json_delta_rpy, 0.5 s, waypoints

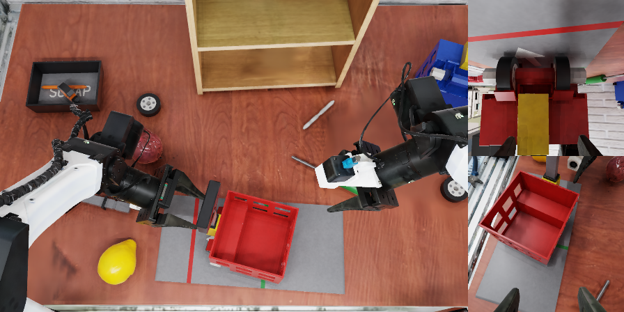R 231 -137 181, -12 70 -70, 98 18 1, 50. L 223 88 94, -21 -82 -53, 97 -25 0, 52. Camera 22 22 855, 37 0 -93, 0 -100 0

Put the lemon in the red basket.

{"right": {"position": {"x": 0.0, "y": 0.2, "z": 0.2}, "grip": 0.54}, "left": {"position": {"x": 16.9, "y": 48.3, "z": 50.1}, "rotation": {"roll": 14.1, "pitch": -9.9, "yaw": -18.7}, "grip": 1.00}}
